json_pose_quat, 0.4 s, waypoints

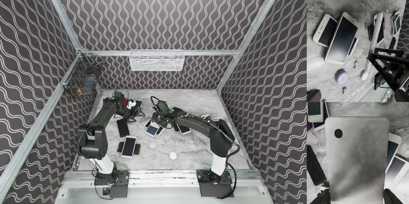R 325 37 128, 36 34 -87, -19 -89 -42, 65. L 323 151 176, 5 -72 -69, 1 -69 72, 89. Camera -116 61 900, 62 -1 -78, -1 -100 0
{"right": {"position": [0.325, 0.037, 0.128], "rotation": [0.199, -0.958, 0.131, -0.160], "gripper": 0.065}, "left": {"position": [0.323, 0.151, 0.176], "rotation": [0.392, 0.920, 0.014, 0.022], "gripper": 0.089}}

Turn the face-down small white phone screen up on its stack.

{"right": {"position": [0.334, 0.029, 0.193], "rotation": [0.418, -0.873, 0.177, -0.177], "gripper": 0.024}, "left": {"position": [0.394, 0.092, 0.234], "rotation": [0.625, 0.779, 0.000, -0.049], "gripper": 0.090}}
